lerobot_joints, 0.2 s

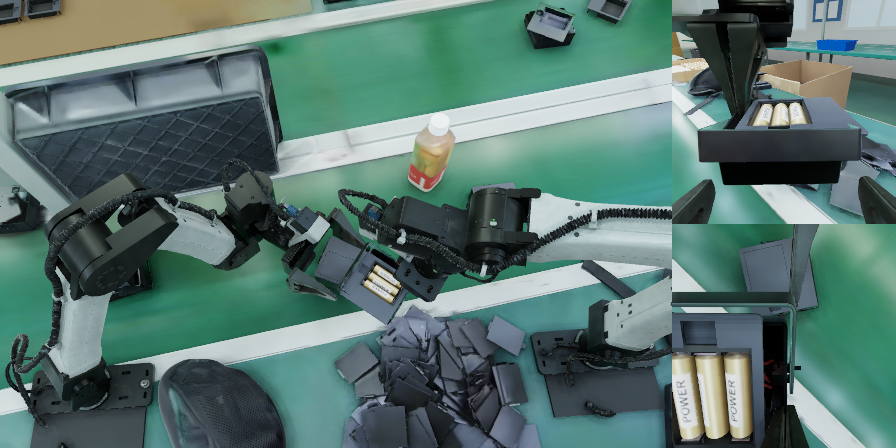R joints 73 87 72 -57 7 18, 118 -106 148, 21 26 -94, 80 -60 1, 2. L joints -52 123 54 68 76 2, 132 -15 125, -61 -79 -1, -79 61 1, 93. Camera -148 7 884, 43 -1 -90, -7 -100 -2
{"right_j1.pos": 73.1, "right_j2.pos": 86.9, "right_j3.pos": 72.3, "right_j4.pos": -57.0, "right_j5.pos": 7.0, "right_j6.pos": 18.4, "right_grip.pos": 2, "left_j1.pos": -51.7, "left_j2.pos": 123.4, "left_j3.pos": 53.9, "left_j4.pos": 67.5, "left_j5.pos": 75.6, "left_j6.pos": 1.6, "left_grip.pos": 99}

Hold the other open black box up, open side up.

{"right_j1.pos": 73.0, "right_j2.pos": 87.0, "right_j3.pos": 72.2, "right_j4.pos": -57.0, "right_j5.pos": 6.9, "right_j6.pos": 18.4, "right_grip.pos": 0, "left_j1.pos": -53.7, "left_j2.pos": 123.6, "left_j3.pos": 54.7, "left_j4.pos": 66.9, "left_j5.pos": 73.0, "left_j6.pos": 2.3, "left_grip.pos": 100}
